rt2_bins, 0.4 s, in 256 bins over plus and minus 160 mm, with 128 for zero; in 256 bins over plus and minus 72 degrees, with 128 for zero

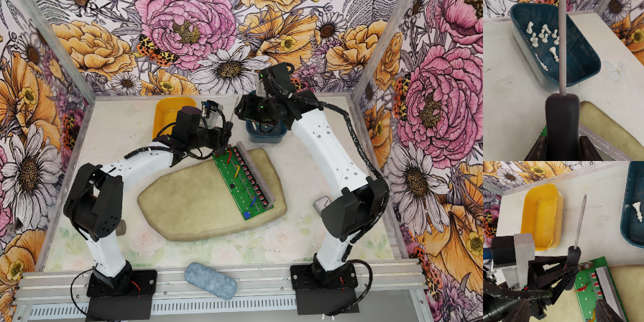R 418 -77 289, 50 49 -71, 10 -85 -51, 56. L 439 -12 162, 53 -67 -52, -57 -74 37, 26. Camera -113 -39 919, 50 -3 -86, -3 -100 1

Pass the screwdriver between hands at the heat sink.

0 128 128 128 128 128 128 103 126 124 147 125 123 126 255
